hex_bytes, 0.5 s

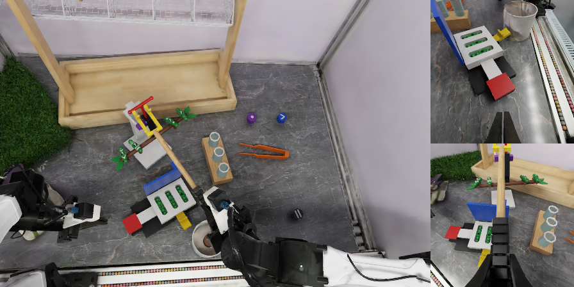R 60 658 152, -53 49 69, 79 -2 62, 20. L -205 772 133, 84 55 5, 6 0 -100, 0. Camera 865, 10 90 43, 99 -11 0

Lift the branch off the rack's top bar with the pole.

72380E8657F47F67FEFFF800800800800800800FFF
